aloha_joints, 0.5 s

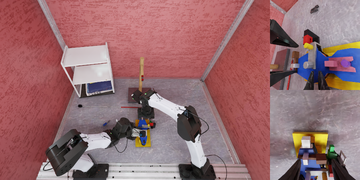R joints 44 124 107 -74 0 42, 299 -16 88, -1 -1 -100, 4 -100 1, 58. L joints -45 81 24 25 12 53, 231 23 81, 43 -72 -54, -80 -3 -60, 8. Camera -116 57 901, 63 0 -77, 1 -100 1
[-0.792, 1.421, 0.414, 0.428, 0.206, 0.932, 0.09, 0.770, 2.165, 1.868, -1.290, -0.007, 0.725, 0.63]

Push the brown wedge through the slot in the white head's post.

[-0.793, 1.422, 0.409, 0.409, 0.205, 0.932, 0.09, 0.769, 2.167, 1.867, -1.271, -0.008, 0.714, 0.64]
